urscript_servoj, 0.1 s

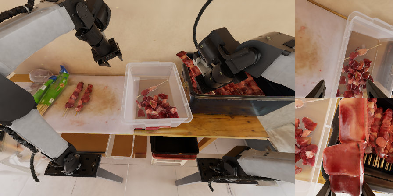R joints 32 70 70 -65 20 5, 262 -217 228, 52 -9 -85, 29 -92 27, 39. L joints -22 99 105 -70 1 -43, 376 160 258, 40 -18 -90, 30 -90 31, 61. Camera -75 -7 562, 62 3 -78, 4 -100 -1
servoj([0.5527, 1.2194, 1.2261, -1.1402, 0.3555, 0.0946]) # right
rq_move(148) # right
servoj([-0.3755, 1.7298, 1.8347, -1.2253, 0.0162, -0.7545]) # left
rq_move(88) # left

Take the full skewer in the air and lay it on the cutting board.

servoj([0.8976, 1.3961, 1.3432, -1.2797, 0.6287, 0.4192]) # right
rq_move(255) # right
servoj([-0.5513, 1.7450, 1.9367, -1.2062, -0.0888, -1.0394]) # left
rq_move(54) # left
